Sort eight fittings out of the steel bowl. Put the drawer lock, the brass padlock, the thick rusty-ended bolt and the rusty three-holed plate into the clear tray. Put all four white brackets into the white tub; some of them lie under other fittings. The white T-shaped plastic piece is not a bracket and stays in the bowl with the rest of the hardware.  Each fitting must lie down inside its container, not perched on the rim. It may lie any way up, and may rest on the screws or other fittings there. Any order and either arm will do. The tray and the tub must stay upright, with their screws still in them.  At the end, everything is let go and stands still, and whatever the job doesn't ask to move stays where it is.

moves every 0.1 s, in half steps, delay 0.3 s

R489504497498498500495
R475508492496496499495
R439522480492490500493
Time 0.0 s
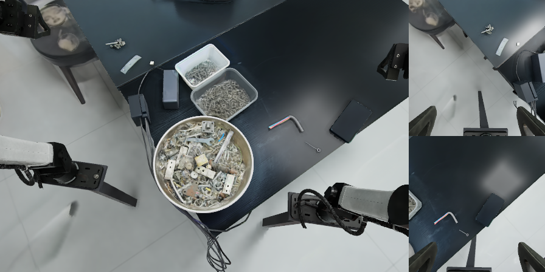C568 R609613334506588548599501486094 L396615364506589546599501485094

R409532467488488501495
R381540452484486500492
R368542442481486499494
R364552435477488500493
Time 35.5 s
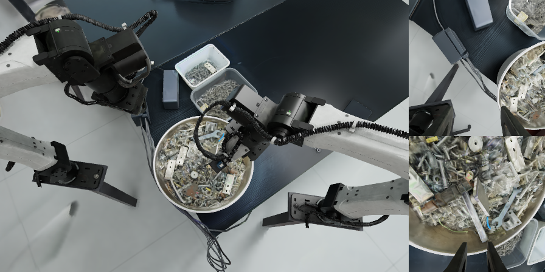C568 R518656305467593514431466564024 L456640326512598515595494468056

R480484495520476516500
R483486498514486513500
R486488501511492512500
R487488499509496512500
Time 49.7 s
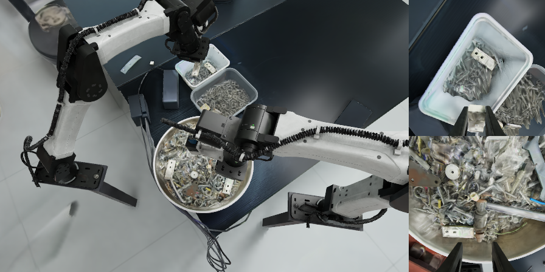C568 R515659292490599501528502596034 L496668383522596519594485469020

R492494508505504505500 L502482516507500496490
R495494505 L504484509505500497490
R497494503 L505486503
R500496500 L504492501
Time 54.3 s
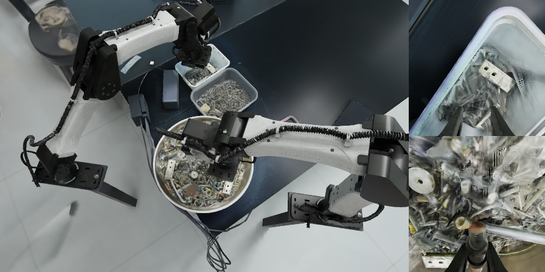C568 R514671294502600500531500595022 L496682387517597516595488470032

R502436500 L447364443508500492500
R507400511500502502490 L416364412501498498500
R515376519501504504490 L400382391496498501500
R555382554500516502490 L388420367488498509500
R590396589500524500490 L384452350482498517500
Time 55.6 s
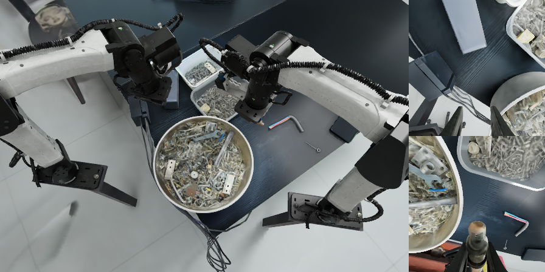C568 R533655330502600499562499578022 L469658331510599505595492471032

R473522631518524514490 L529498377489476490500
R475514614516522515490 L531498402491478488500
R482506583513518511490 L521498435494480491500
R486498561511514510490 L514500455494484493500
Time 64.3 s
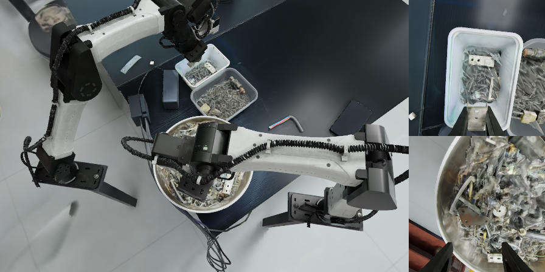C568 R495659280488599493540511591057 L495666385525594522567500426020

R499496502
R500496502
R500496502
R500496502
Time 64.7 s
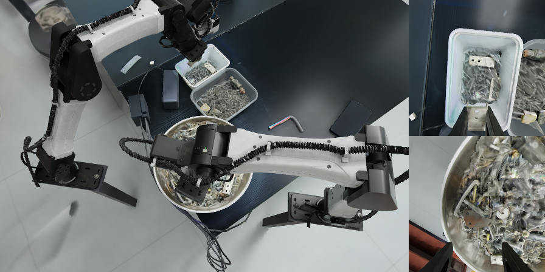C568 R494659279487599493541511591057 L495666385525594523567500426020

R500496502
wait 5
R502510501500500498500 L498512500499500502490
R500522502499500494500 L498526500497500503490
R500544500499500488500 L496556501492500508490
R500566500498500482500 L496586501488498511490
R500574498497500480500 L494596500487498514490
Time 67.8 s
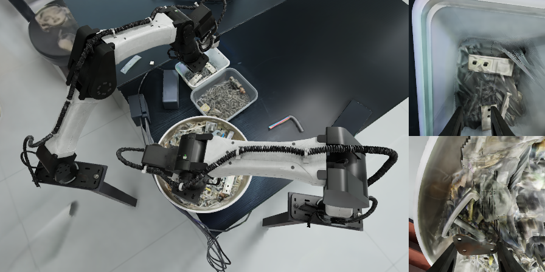C568 R493670279496600492542509591047 L494684386517597516568500426032

R504440501507500494490 L467358459517500477500
R513410519511504493490 L433358422516498475500
R526394539513508493490 L418374405516496471500
R557410589512516489490 L406412388512494474500
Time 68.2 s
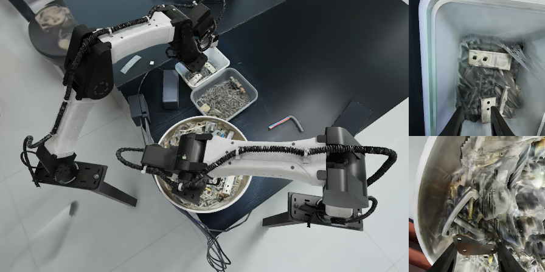C568 R493669279497600492542508591047 L492680384517597516568500426032

R582430628509524487490 L407440383508494473500
R601454662505530488490 L413458373504494474500
R600458669505528495490 L419462366500492475500
R594458660504522501490 L433460356498490476500
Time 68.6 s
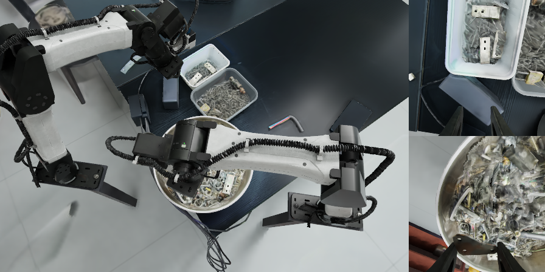C568 R493657285498600497546504589047 L475665367522595521569500427032

R589458651505518503490 L442464343494490477500
R583476648508518506490 L463474326487486483500
R576496648512516507490 L472486315481482488500
R567528634512514507490 L504496320475474498500
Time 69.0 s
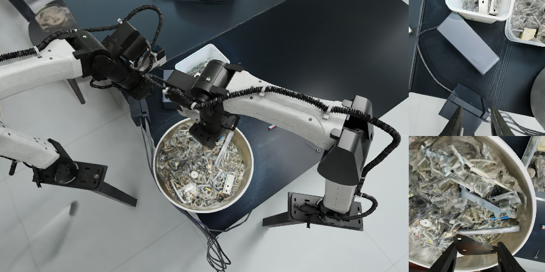C568 R507657313502600497565501576047 L459660347528593523572495431032

R554550627515512511490 L524506333474464504500
R540560601515506509490 L558510362476456510500
R526554588517504510490 L590500389478450510500
R511534569517500510490 L621492416481450507500
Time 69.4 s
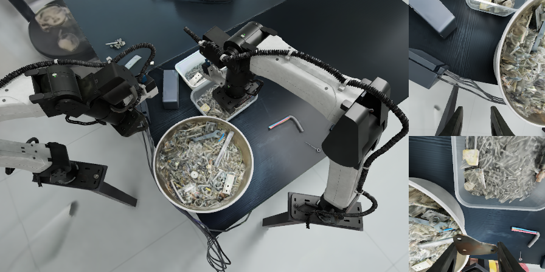C568 R522659338499600501577501564047 L460656313533594513571484431032

R503518555515498509490 L632492426483452506500
R499506537512496507490 L637494437484458508500
R502500526507496504490 L637496439484464510500
R504498517505496503490 L625498448484468512500
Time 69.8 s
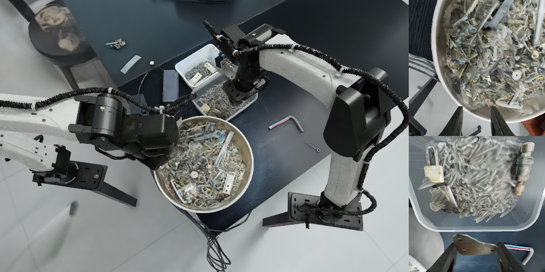C568 R526667347496600504580500560047 L477658297524597507581484444032

R506494515 L613500447483474515500
R505494513 L581500455484480517500
R505496511 L558502459486484518500
R504496509 L520504466488488519500
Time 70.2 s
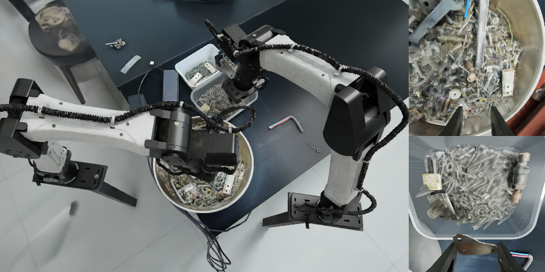C568 R526669349495600507580500561047 L505658289521598504590482460032

R501496506 L499504471490492519500
R500496502 L477504475492496518500
R500496502 L474502478496498516500
R500496500 L472502480497500511500
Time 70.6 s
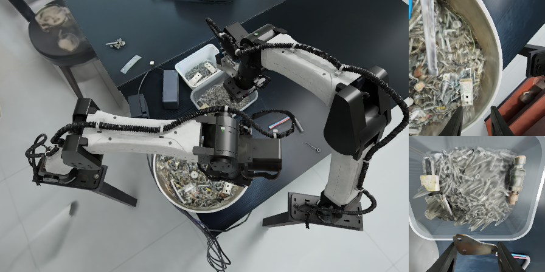C568 R526668350494600507579500562047 L521658286519598501593482468032

R500496500 L477502481496500509500
L481504480496500507500
L481504480496502507500
L483502484498502507500
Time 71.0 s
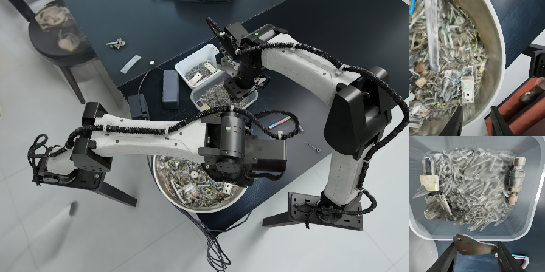C568 R526668350494600507578500562047 L520658285516599500594485470032

L485502489498500507500
L489502497
L496502501
hold
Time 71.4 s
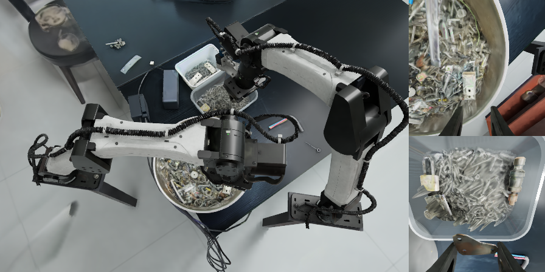C568 R526668350494600507578500562047 L519658283514599499594487469032

hold
hold
hold
hold
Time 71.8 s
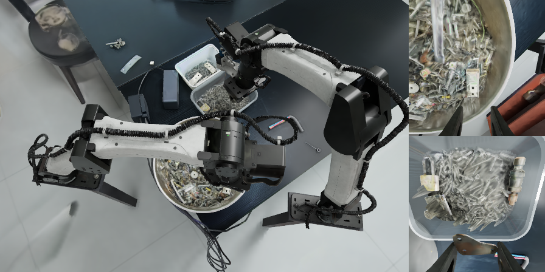C568 R526668350494600507578500562047 L518659283512599499595489470032

hold
L502512500
L501524498501500504500
L501548496502500510500
L503564495501498512500
L503568495501498514500
L503558495500500510500
R498508500500500498490 L505542495501500506500
R499516502497500497490 L505528495500500502500
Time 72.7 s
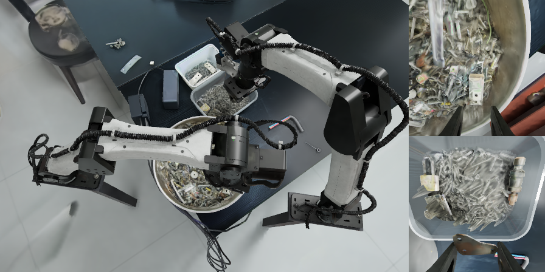C568 R526668350494600507578500562047 L517665283506600499595494471032

R499540502492500494490 L505520495
R499564504487502491490 L507516494
R499578504485502489490 L505516495
R499578504485502489490 L505514495
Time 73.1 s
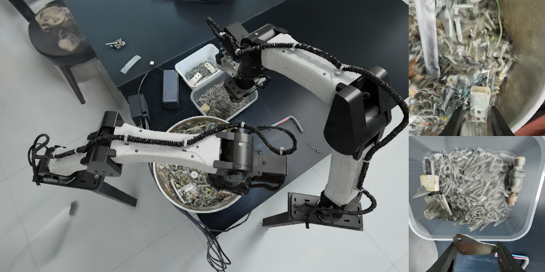C568 R526669350494600507578500562047 L517670283502600500596498471032

R497558505490502492490 L505512495
R496542507495500495490 L505512495
R496530507 L505512495
R495524505 L503508495
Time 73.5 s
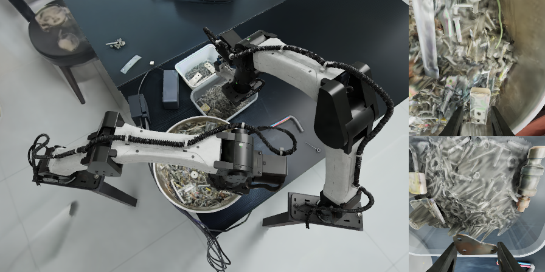C568 R527677350499600501578500562047 L517670283501600500596499471032

R497522505 L501506498500502500468
R499522502 L500502500500500500468
R499522502495500495490 L500500500500500500482
R499522502495500495490 L502500500500500500481
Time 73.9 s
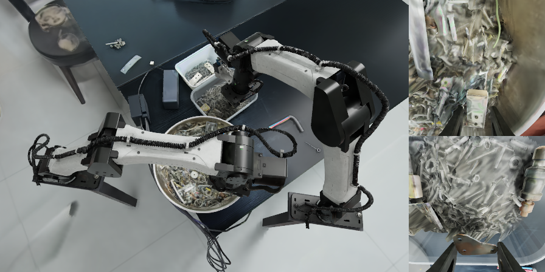C568 R526679351499600501578500562047 L517672282502600500596498471026

R499518502 L502500500500500500481
R501510498 L502492500
L502484500499500496490
R501496498500500500514 L502464500500500492490
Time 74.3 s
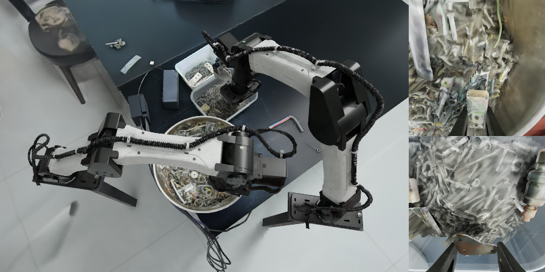C568 R526681351500600500578500562047 L517672282502600500596498471020

R501498498500500500514 L502446500499500486490
R501488498502500501513 L498412507497500480490
R503478497505500503500 L491380513497498472490
R501450498510500506500 L461364551498490474490
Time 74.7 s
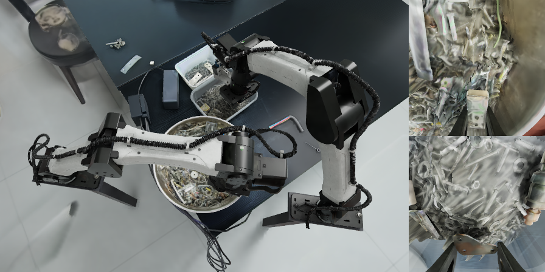C568 R526682351500600499578500562053 L517672282502600500596498471020

R501424498515500511500 L433360585497482478490
R520386491520500516500 L410386619497476488490
R540360480525498518500 L402416642499472496490
R592372454517496512500 L410450650502472500490
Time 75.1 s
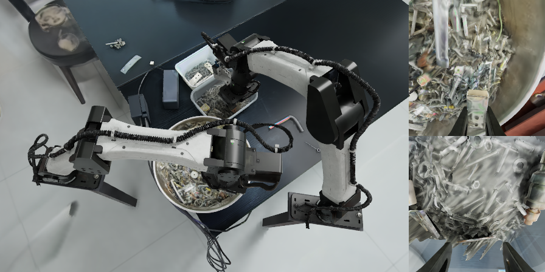C568 R526681352499600500578500562059 L513664283506600499596494472020

R630398436509492504500 L420468650504474501490
R657442419495486495496 L442476655507476494490
R661470412487482491500 L460478661512476489490
R645488396483464488493 L480480666516478482490
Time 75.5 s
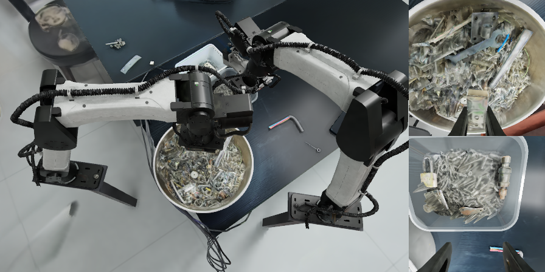C568 R533662350491599512579499561059 L499656306504600499599496491020

R627492382482450486495 L493484669519478479490
R539494383485426491493 L506494672521478478490
R463496394490410494495 L515504676522478480490
R391502420496408499493 L531514680524478480490
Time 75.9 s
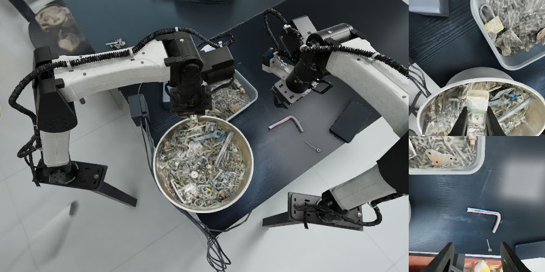C568 R559656338497600508576498564053 L493658331505600500599495509020

R363510438498416500495 L537512682525478477490
R355510456500428502493 L538504670525480475490
R347510474503434503495 L536498660525480475490
R339504485506438509493 L532492634523484478490
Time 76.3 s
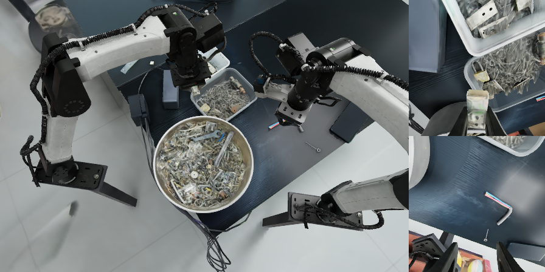C568 R553655324498600503544498590044 L494663356512599506596487524020

R336502487509438510495 L530488612520486481490
R344502487509440510493 L523482583517490485490
R353504487508444508495 L518476564515492486490
R380504489508452508493 L507472546512494491490
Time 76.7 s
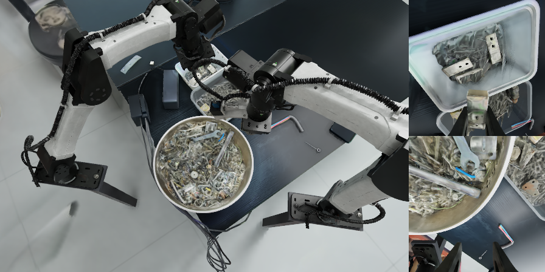C568 R528657319498600502509498600035 L499669377520597514591477533020

R401502490508458506495 L503468536510496491490
R434500492505468505493 L502468532511496493490
R453500493505476503495 L499472527509496494490
R478502493502484500500 L498474525509496494490
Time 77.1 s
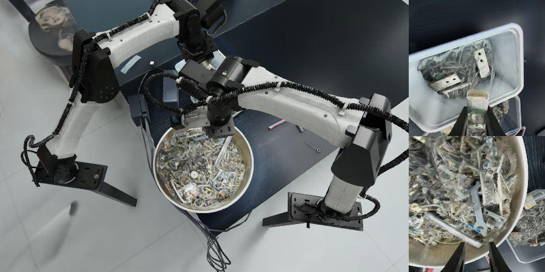C568 R504658316493600504480495598025 L502670383523596518590472534020

R490502494502490500500 L498474525509496494490
R497502495500492498500 L498474525507496494490
R499502494500492498500 L501476520507498496490
R498502492500494498500 L501482512505500497490
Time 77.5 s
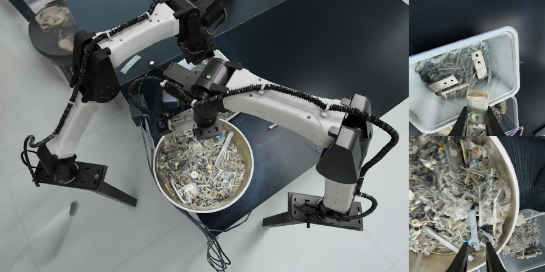C568 R498657317491599505473492596021 L502670384523596518590472535020

R498502492
R500504494 L495508495
R499502494 L497508495
L495508495
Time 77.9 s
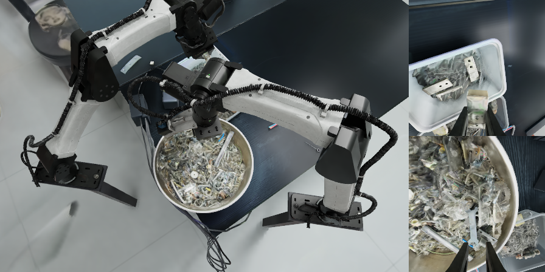C568 R498657316491599505471492595021 L502666387526594522588467535020

L497504497
hold
hold
hold
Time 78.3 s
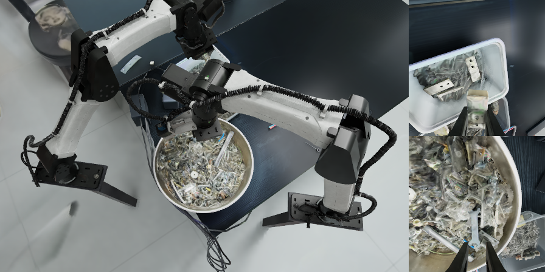C568 R498658316492600505470493595021 L502667387526594521588468535020

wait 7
R502510501500500498500 L500508500500500502490
R504520501497500495500 L500520500499500502490
R509540502493500489500 L500548500494500508490
R511560501492500484500 L500574498490500511490
R511558501492500485500 L500588498489500513490
R511550501493500487500 L500592500489500513490
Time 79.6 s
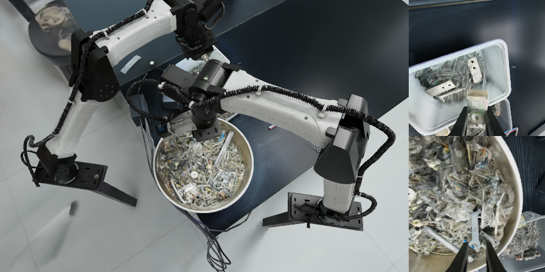C568 R498659316493600504469494595021 L501667387525595521588469535020

R511536501496500491500 L502572501492498508490
R509530502496500493500 L503550503495498505490
R509524502497500495500 L505528505
R509518502 L505520505
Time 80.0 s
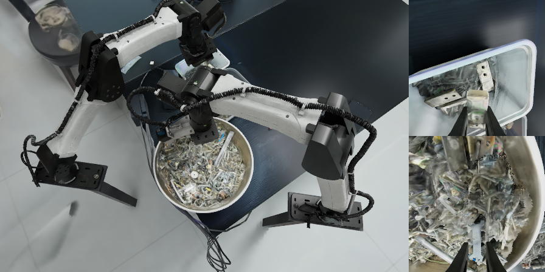C568 R498666316499600501469499595021 L501678386519597516590476536020

R509514502 L505520503
R509512502 L505520503
R509512502 L503520503
R508512500 L503520503
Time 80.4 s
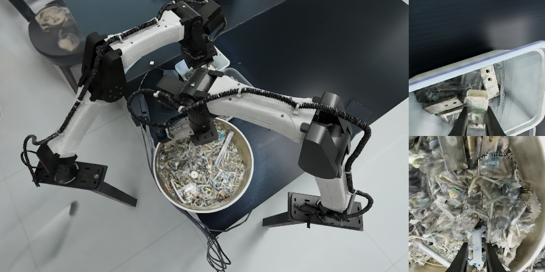C568 R498668316501600500469500595021 L501680387518597516590477536020

R506512499 L503516503498498500514
R506512499 L502508501500498500514
R506512499 L502498501500498498512
R506512499 L502496501
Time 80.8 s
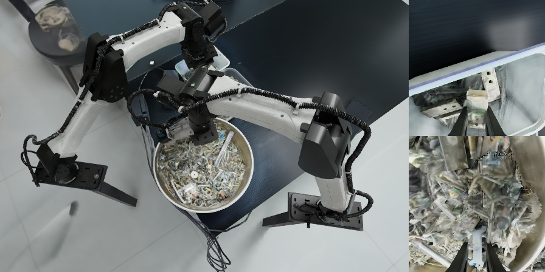C568 R498668316501600500468500595021 L501682387517597515590478537020

R506512499 L500496500
R506512499
R506512499498500499480
R506512499498500499480
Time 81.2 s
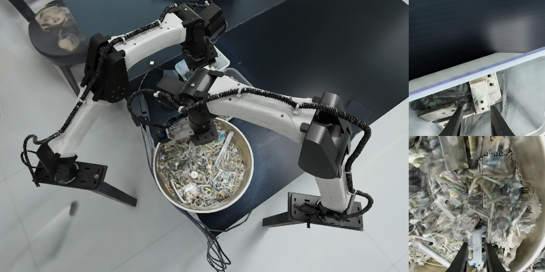C568 R498668316501600500468500595021 L501683387517597515590478537032

R509510496497500497494
R507508496
R507508496
R507508496
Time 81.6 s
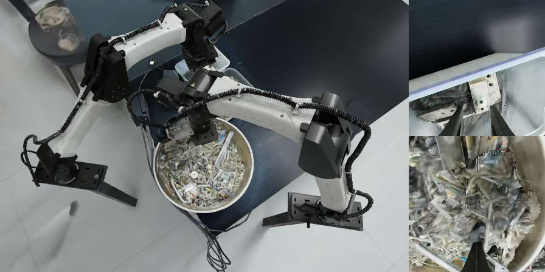C568 R498668316501600501468499595000 L501683387518597515590478537032

R507508496
R507508496
R507508496
R507508496
R507508496
R507508496
R507508496
R507508496 L502496500
R507508496 L502494500
R507508496 L502494500
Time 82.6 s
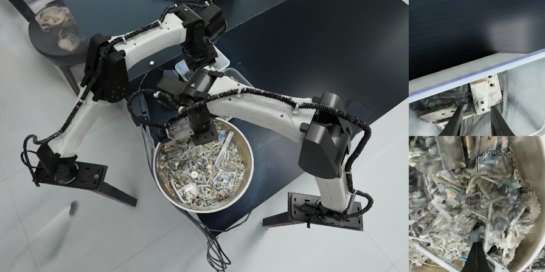C568 R498668316501600501468499595000 L501684387517597515590478537032

R507508496 L502494500
R507508496 L502494500
R507508496 L502494500
R507508496 L500494502
R507508496 L500494502
R507508496 L500494502
R507508496 L502494501
R507508496 L502494501
R507508496 L502494501
R507508496 L502494501
R507508496 L502494501
R507508496 L502494501
R507508496 L502496501
R507508496 L500496502
R507508496
R507508496
R502508493 L500488500502502500500
R496506493 L500478500503502497500
R491506490 L500454500507500494500
R487504491 L500432500510500491500
R481504488 L495406497511500487500
R476502485 L491396496513500486500
R471502484 L465388484507500494500
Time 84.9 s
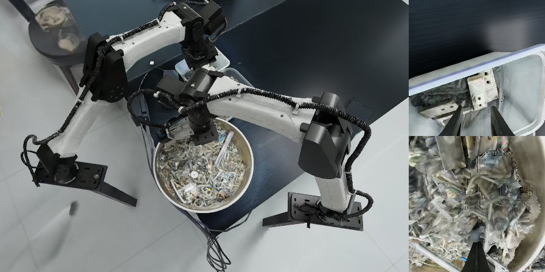C568 R498668316501600501468500595000 L501680387519597517590476537032

R471502484 L441386471
R478504485 L415420457489502515500
R484504487496506501500 L395448452480502526500
R487504489496506501500 L396484456476502529531
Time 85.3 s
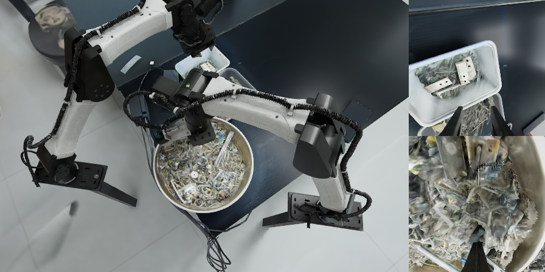C568 R496668316502600501467500594000 L501659387528593525587464534032

R487504489496506501500 L403508458475502531531
R487494489499504504500 L425516463478504526540
R487484489500504506500 L442520467481504523531
R489458488503504512500 L461520477486504518520
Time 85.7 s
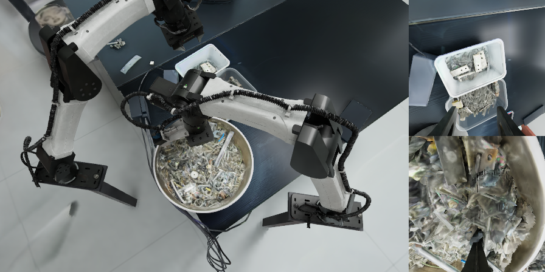C568 R495668315503600501467500594000 L489648382522595521588471537055

R489432490505504519500 L471516484489504513500
R521410486504508517500 L477514489492504510500
R554386484504514516500 L480512493494504508500
R578392482500518508540 L483512496494502508500
